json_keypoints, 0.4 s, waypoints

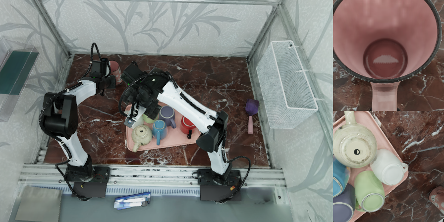R 225 63 256, 9 31 -95, 41 85 32, 96. L 477 257 93, 64 -2 -77, 0 -100 2, 17. Camera -163 -46 989, 46 -1 -89, 2 -100 2
{"right": {"points": [214.1, 25.4, 369.8, 201.3, 13.3, 237.7, 249.3, 112.1, 275.0]}, "left": {"points": [400.9, 259.5, 185.5, 477.4, 238.9, 93.5, 477.6, 275.7, 92.8]}}

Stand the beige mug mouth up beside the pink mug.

{"right": {"points": [190.8, 55.9, 298.2, 166.5, 5.0, 177.5, 213.8, 110.8, 178.9]}, "left": {"points": [400.9, 264.6, 177.0, 475.5, 254.3, 83.0, 475.4, 274.3, 82.9]}}
